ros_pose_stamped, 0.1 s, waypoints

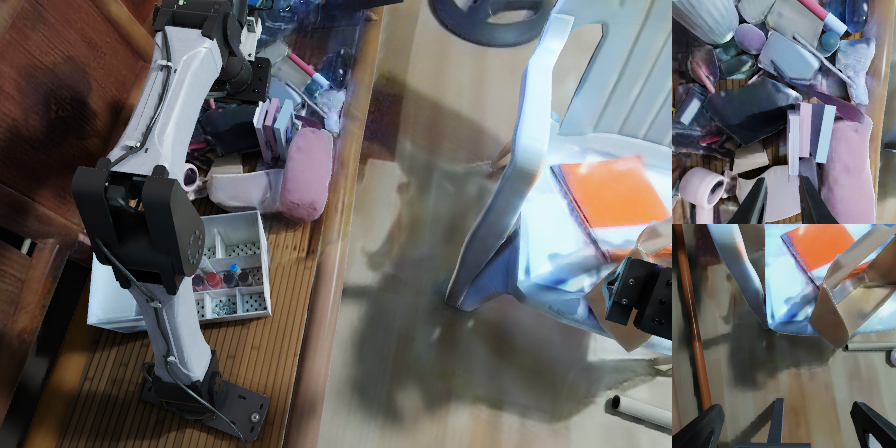R 276 -274 303, 45 1 -89, 0 -100 -2, 92. L 463 324 183, 34 6 -94, 19 -98 0, 25. Camera 41 21 803, 37 13 -92, 33 -94 0
right_pose: {position: {x: 0.2757, y: -0.2736, z: 0.3028}, orientation: {x: -0.973, y: 0.002, z: -0.233, w: 0.008}}
right_gripper: {position: 0.0920}
left_pose: {position: {x: 0.4628, y: 0.3240, z: 0.1835}, orientation: {x: -0.980, y: -0.095, z: -0.175, w: 0.016}}
left_gripper: {position: 0.0252}

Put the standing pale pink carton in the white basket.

left_pose: {position: {x: 0.4702, y: 0.3233, z: 0.1679}, orientation: {x: -0.979, y: -0.098, z: -0.180, w: 0.019}}
left_gripper: {position: 0.0253}
